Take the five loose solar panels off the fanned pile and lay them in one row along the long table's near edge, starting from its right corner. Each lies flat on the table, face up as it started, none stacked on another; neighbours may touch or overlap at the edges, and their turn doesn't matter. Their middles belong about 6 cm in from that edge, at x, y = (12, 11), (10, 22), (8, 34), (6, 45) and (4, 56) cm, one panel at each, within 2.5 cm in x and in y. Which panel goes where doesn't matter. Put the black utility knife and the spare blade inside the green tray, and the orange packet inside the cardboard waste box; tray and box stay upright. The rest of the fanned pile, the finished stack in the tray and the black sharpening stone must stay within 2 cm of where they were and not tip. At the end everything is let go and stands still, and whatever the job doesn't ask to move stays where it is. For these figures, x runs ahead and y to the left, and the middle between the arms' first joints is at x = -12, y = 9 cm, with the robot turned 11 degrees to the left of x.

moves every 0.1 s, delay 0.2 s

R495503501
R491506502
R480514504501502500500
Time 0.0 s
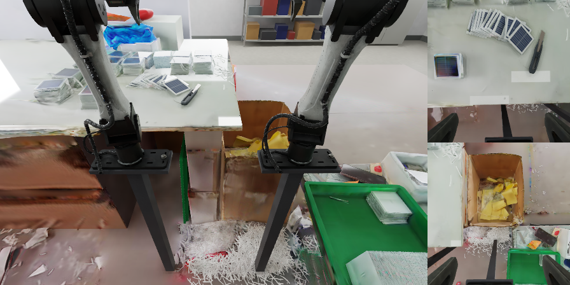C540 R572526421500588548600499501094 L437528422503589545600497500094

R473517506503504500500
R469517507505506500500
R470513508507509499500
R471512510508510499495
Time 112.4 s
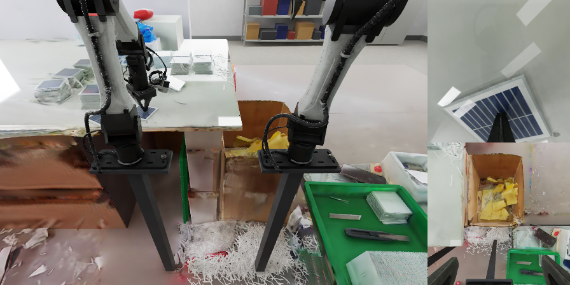C540 R572525421500588548600499502092 L438602422495600503570506429000

L503505502
L503505502
L503504502
L503505502
L503505502
L503505502
L500505499
L497504496
L491504489
L487502483
L481501477
L479501474
L485501476497502501500
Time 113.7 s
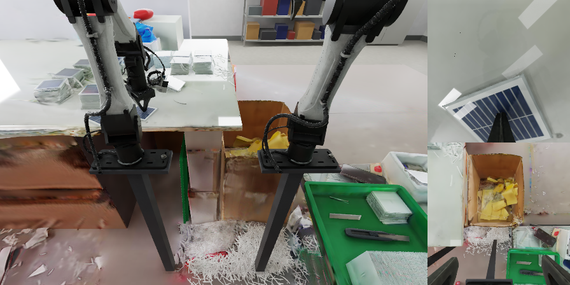C540 R572525421500588548600499502092 L436602421496600507571508430000

L489501478496503501500
L491501479496503500500
L491500478496502500500
L492500479497501500500
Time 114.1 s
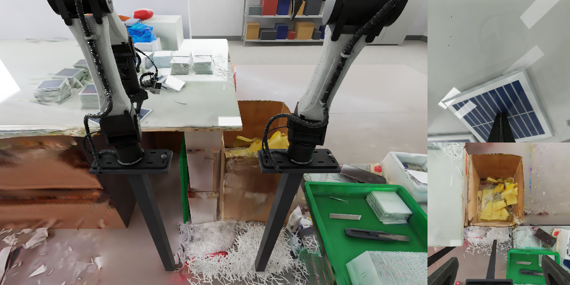C540 R572525421500588548600499502092 L431602418495600508571509430000

L494500480497502500500
L494500481497502500500
L494500482497502500500
L495500483497501500500
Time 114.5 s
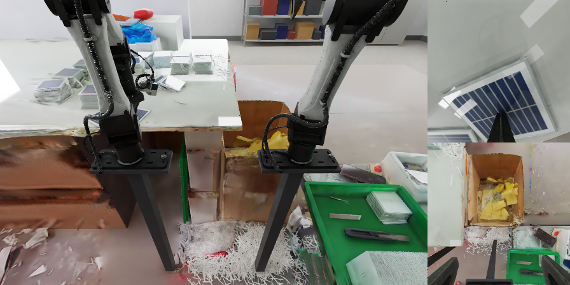C540 R572525421500588548600499502092 L428602415495600508571509430000

L497500485497501500500
L499500487497501500500
L500500488497501500500
L500500488497501500500
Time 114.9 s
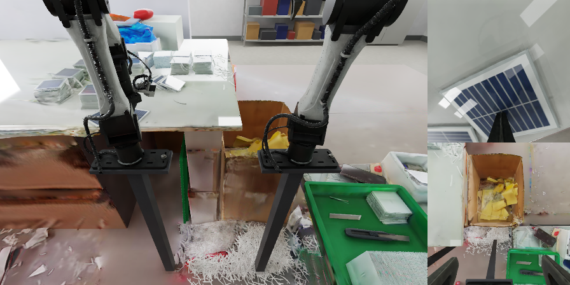C540 R572525421500588548600499502092 L427602413495600508571509430000

L500500500500500500500
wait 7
L500494500
L500489500
L500475500
L500462500
L501450506
L502444513
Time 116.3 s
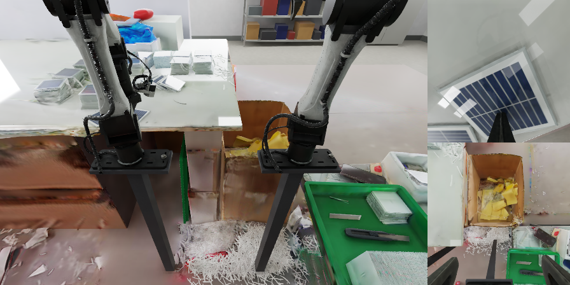C540 R572525421500588548600499502092 L427601412495600506571507430000

L507452521504500499500
L512463526504500497500
L518475532503500495500
L520485537503500493500
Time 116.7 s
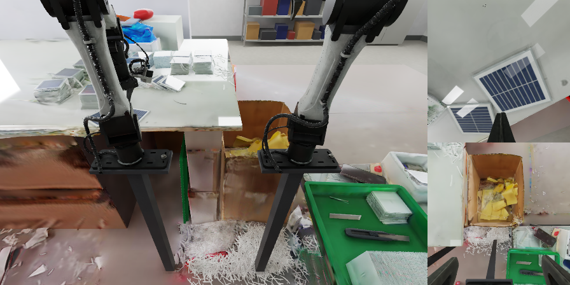C540 R572525421500588548600499502092 L426589418494599509571510430000

L522491540504500492500
L522491542505499492500
L523489545506499492500
L523488549507499492500
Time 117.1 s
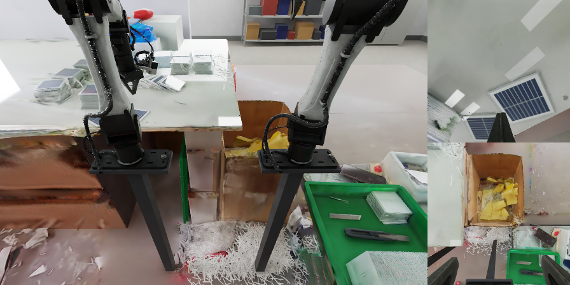C540 R572525421500588548600499502092 L429587428497599510570509429000

L523488548507500492500
L523488548508500492500
L523488548508500492500
L524488548508500492500
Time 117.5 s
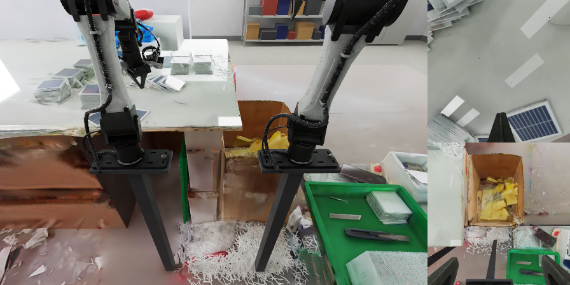C540 R572525421500588548600499502092 L434587442502599513570508429000

L524487549508500491500
L524487549507500491500
L524487548507500491500
L525488546506500491500
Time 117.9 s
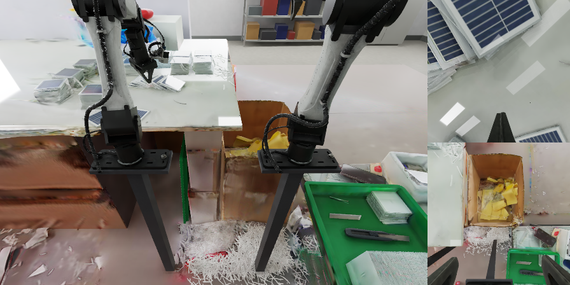C540 R572525421500588548600499502092 L438587455506598518570509429000

L527489543505500491500
L527489543505500491500
L527490542505501491500
L526490541505501491500
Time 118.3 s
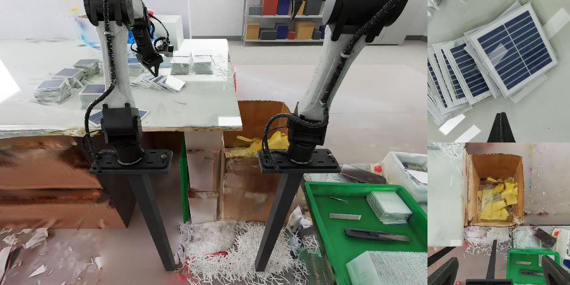C540 R572525421500588548600499502092 L442587470510597523570510429000

L521490528503501492500
L520498521502500493500
L519504515502500493500
L518504514502501494500
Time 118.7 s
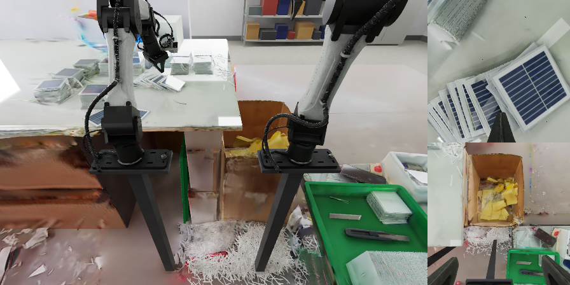C540 R572525421500588548600499502092 L446588482514595527570510430000

L516505512503501494500
L514502513504501495500
L513500513505501495500
L512503512505501496500
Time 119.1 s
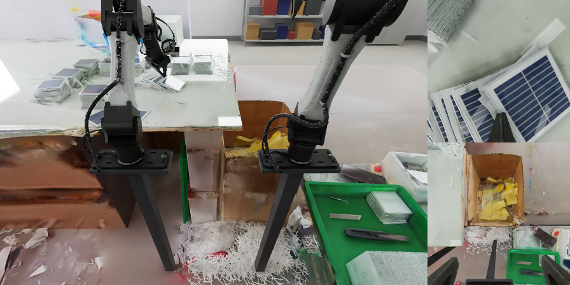C540 R572525421500588548600499502092 L447593483516596524571506429000

L512504509504501496500
L512506507503501496500
L511509506502500496500
L510511504502500497500
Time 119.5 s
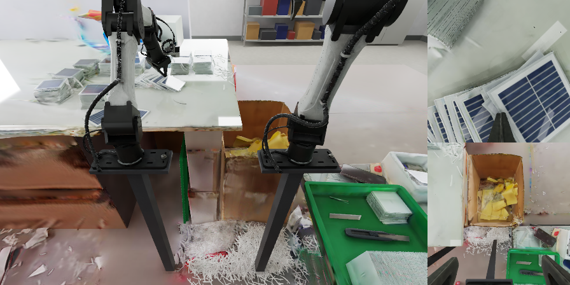C540 R572525421500588548600499502092 L448594485517595527570507429000

L509513503
L507512502
L505511500
L503510498
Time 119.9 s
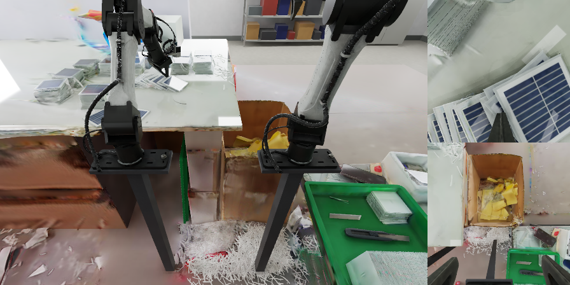C540 R572525421500588548600499502092 L449595486520594529570508429000

L503510498
L503510498
L502510498
L502510498
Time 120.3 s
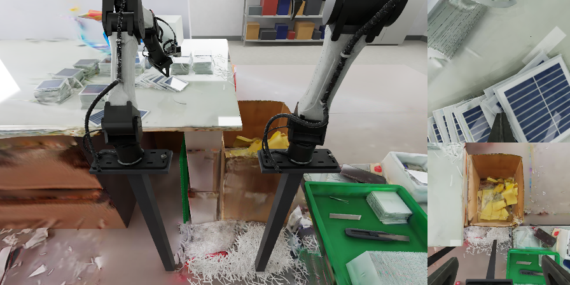C540 R572525421500588548600499502092 L450595486520593530570508429000

L503510498
L502506498
L502501498
L501490499
L501478499
L509474498498499501500
L519473496
L522489494498499500500
L522499494
L515499497
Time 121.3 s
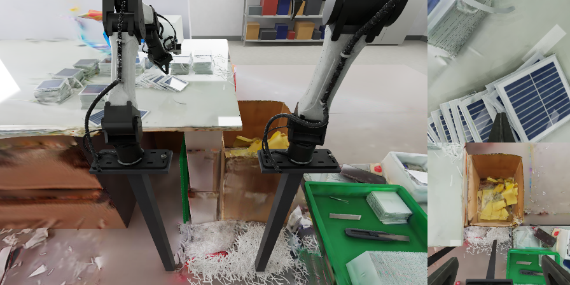C540 R572525421500588548600499502092 L451591486518594528570507429000

L508502498
L504500504503499500500
L505500506504499500500
L505499507505499500500
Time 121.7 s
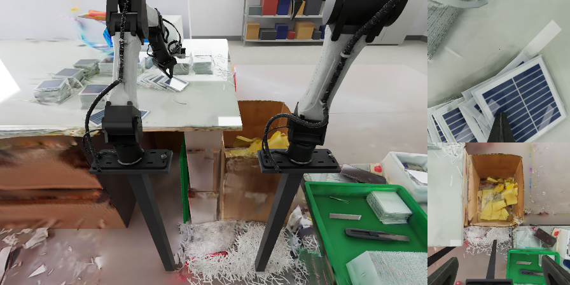C540 R572525421500588548600499502092 L454595482518596523570504429000

L504501506504499499500
L504504505504499500500
L504507505503499500500
L503509504
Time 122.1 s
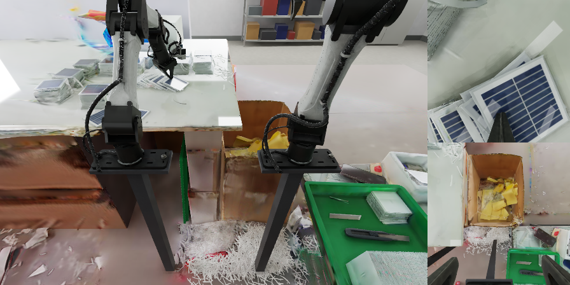C540 R572525421500588548600499502092 L455596483518595525570505429000

L503509504
L502509502
L502509501
L502509500
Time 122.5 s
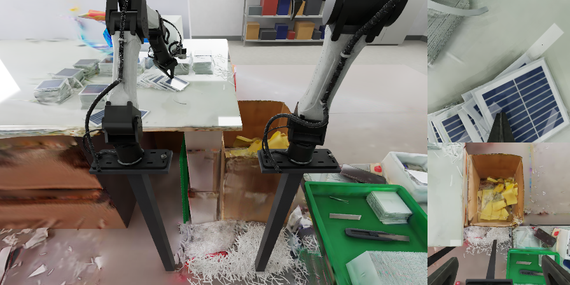C540 R572525421500588548600499502092 L455596484519594527570506429000

L502508500
L502508500
L501508500
L501508500
L507510498
L512511495
L521512491498499501500
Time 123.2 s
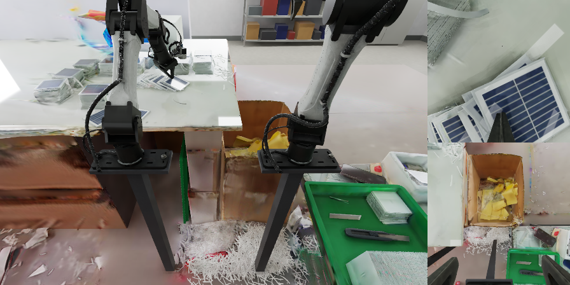C540 R572525421500588548600499502092 L455596484519594527570506429000

L528513486496500502500
L532513482495500503500
L533512479494500503500
L532510477494499503500
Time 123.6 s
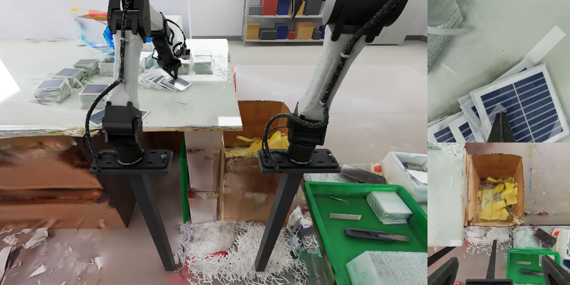C540 R572525421500588548600499502092 L461597484519594529569508428000

L530509477494499503500
L530508476494498503500
L531508476494498503500
L531505474494498502500
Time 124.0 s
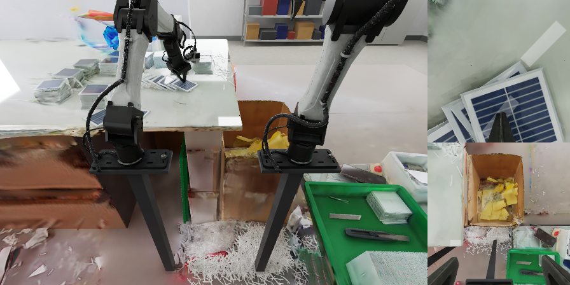C540 R572525421500588548600499502092 L470599481516595527568510427000

L532505473494498502500
L529504470494498501500
L527502468494498501500
L517502462493498503500
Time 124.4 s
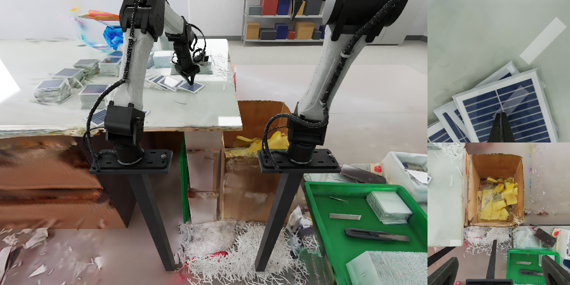C540 R572525421500588548600499502092 L479600476513596526567510427000

L508502459492498505500
L498502457491498506500
L492500456490498507500
L487501455490498507500
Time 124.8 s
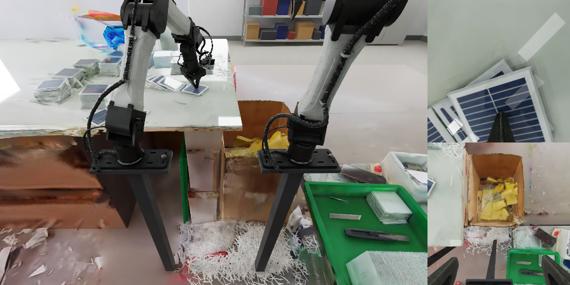C540 R572525421500588548600499502092 L484601468511597523567510427000

L486501453489498508500
L484501452489498508500
L485500454489498508500
L488499460490498507500
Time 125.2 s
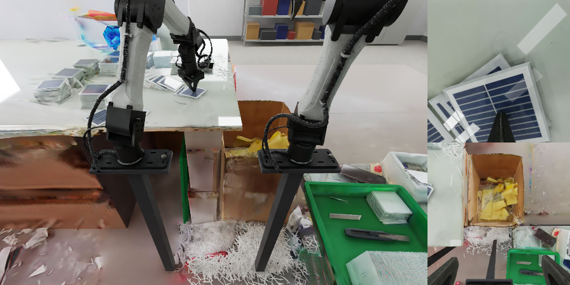C540 R572525421500588548600499502092 L482601459506598519568510427000

L490500463490499506500
L491500466491499506500
L491500466491499506500
L491500467491499505500
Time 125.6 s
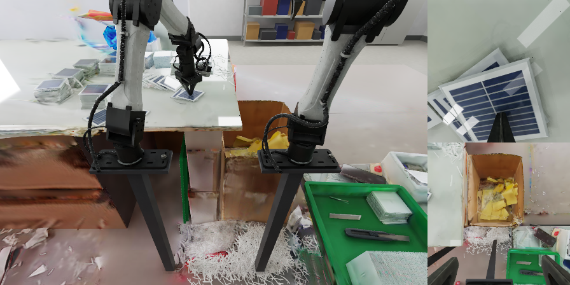C540 R572525421500588548600499502092 L479601452502599515568510427000

L492500470491499505500
L493501470491499504500
L493501471491499504500
L493501470491499504500
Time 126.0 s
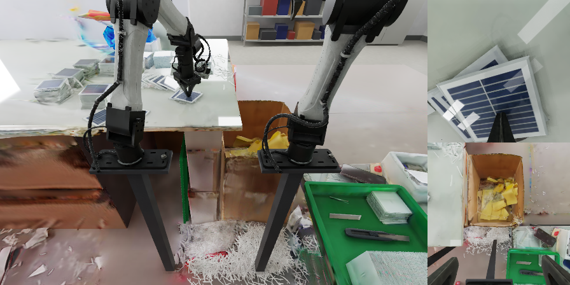C540 R572525421500588548600499502092 L477601449499599513568510427000

L493501470491499504500
L494501472492499504500
L495501474492499504500
L496501477492499503500
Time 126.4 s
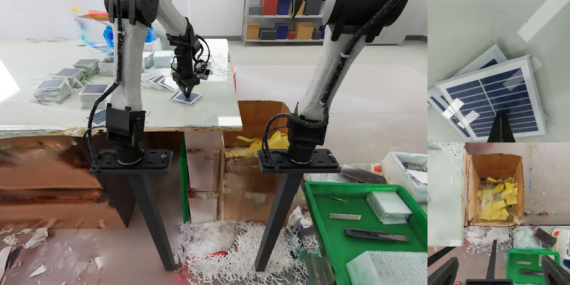C540 R572525421500588548600499502092 L476601447498599512568510428000

L496501478492500503500
L500500500500500500500
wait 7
L504500496
L508501492
L516502485499500501500
L523502478498500500500
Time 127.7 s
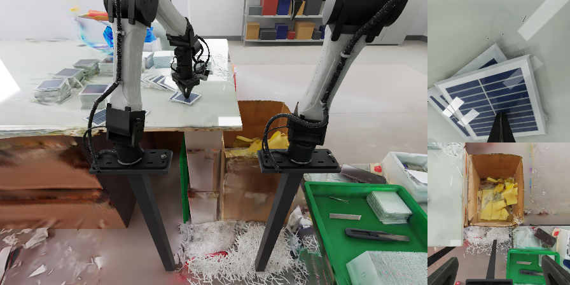C540 R572525421500588548600499502092 L476601446497599511568511428000

L529502472496500499500
L531503468495499498500
L531502466494499498500
L529504464493498498500
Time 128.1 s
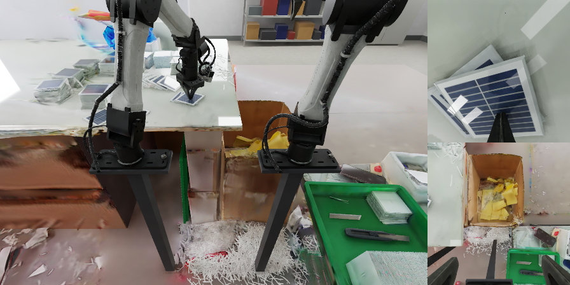C540 R572525421500588548600499502092 L481601443493599513567514427000

L529504462493498498500
L527504462492498498500
L520503466492498498500
L517502468491498498500
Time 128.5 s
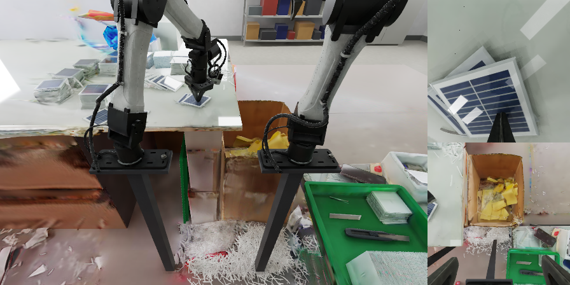C540 R572525421500588548600499502092 L489601438492599514566515427000

L514501470491498498500
L514501470491498498500
L513501471492499499500
L511501473492499499500
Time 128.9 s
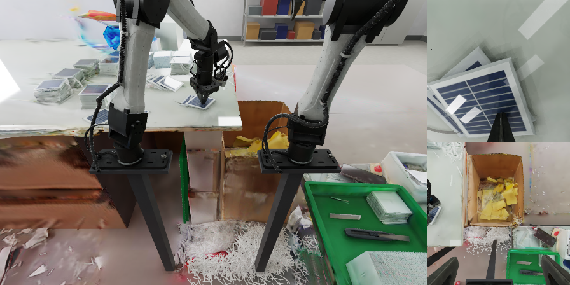C540 R572525421500588548600499502092 L494601433493599513567514427000

L510501475492499499500
L509500477493499499500
L509500477493499499500
L509500478493499499500
